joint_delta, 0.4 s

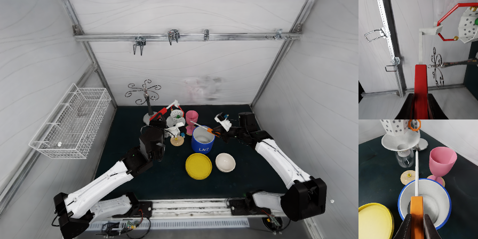R joints 11 73 60 -28 -37 -24, 330 -137 232, 47 70 -53, 81 -58 -4, 18. L joints -51 60 63 -8 -50 91, 295 144 396, 100 -3 -6, -6 8 -100, 18. Camera -131 64 888, 64 -1 -77, -2 -100 0

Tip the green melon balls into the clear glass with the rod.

R532517507586510543482 L494495481525472491482
